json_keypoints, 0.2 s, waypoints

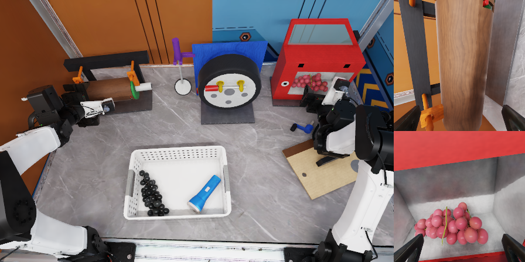R 544 -404 69, 99 -10 -8, -11 -99 -12, 98. L 460 393 143, 87 -6 -48, -49 -7 -87, 98. Camera -5 -11 720, 50 7 -86, 3 -100 -6
{"right": {"points": [425.1, -391.3, 79.0, 550.6, -345.1, 76.2, 537.5, -461.9, 62.3]}, "left": {"points": [355.1, 400.3, 201.5, 431.0, 388.7, 91.8, 488.7, 397.0, 194.9]}}

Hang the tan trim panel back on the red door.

{"right": {"points": [386.1, -387.1, 92.2, 511.6, -340.6, 93.5, 499.1, -457.8, 80.0]}, "left": {"points": [354.9, 400.5, 201.3, 430.7, 388.8, 91.6, 488.6, 397.2, 194.8]}}
